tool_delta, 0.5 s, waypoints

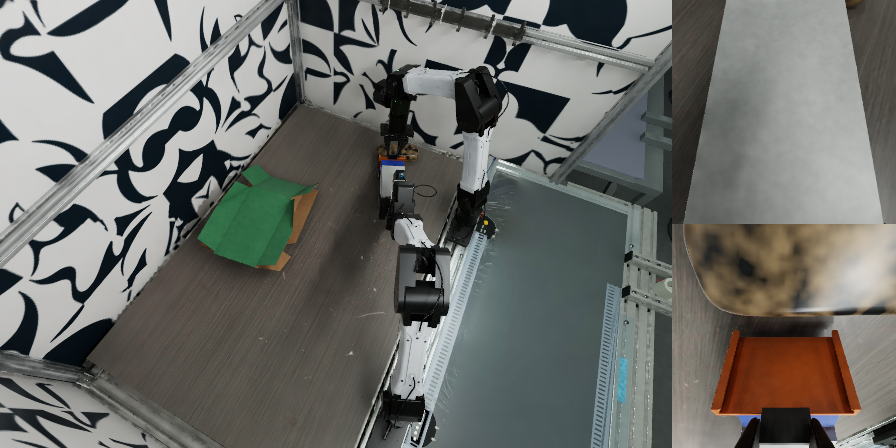R 193 853 768, -2 95 -30, 100 0 -6, 29. L 184 896 596, 4 69 72, 100 0 -5, 23. Camera 944, 0 87 50, 100 0 0

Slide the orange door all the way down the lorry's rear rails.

R486502505499494500486 L486498485500500500487
